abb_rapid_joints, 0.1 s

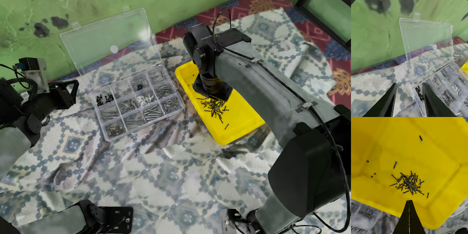R joints 24 112 93 -69 16 52, 366 -113 100, 16 -23 -96, -47 -87 13, 3. L joints 30 86 41 8 35 7, 382 339 120, 85 -18 -49, -6 -97 25, 52. Camera 93 1 622, 35 1 -94, 2 -100 -1
T_ROB_R: MoveAbsJ [24.4,112.1,93.3,-68.6,15.8,51.7], vmax, fine, tool0;
T_ROB_R: g_MoveTo 2.9;
T_ROB_L: MoveAbsJ [30.1,86.0,41.1,7.8,35.4,6.9], vmax, fine, tool0;
T_ROB_L: g_MoveTo 51.8;

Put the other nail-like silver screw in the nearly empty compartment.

T_ROB_R: MoveAbsJ [29.4,109.9,94.9,-65.8,16.4,47.6], vmax, fine, tool0;
T_ROB_R: g_MoveTo 0.0;
T_ROB_L: MoveAbsJ [31.6,92.0,43.7,13.8,44.1,6.7], vmax, fine, tool0;
T_ROB_L: g_MoveTo 57.5;
